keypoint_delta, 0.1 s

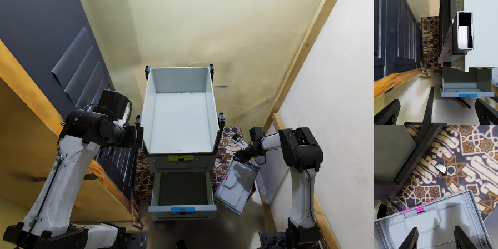R 272 945 524, -40 89 23, 76 18 62, 47. L -214 545 370, -2 89 45, 100 2 1, 95. Camera 1103, -1 78 62, 100 1 0

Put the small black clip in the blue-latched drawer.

R490543531498495439463498479 L500500500
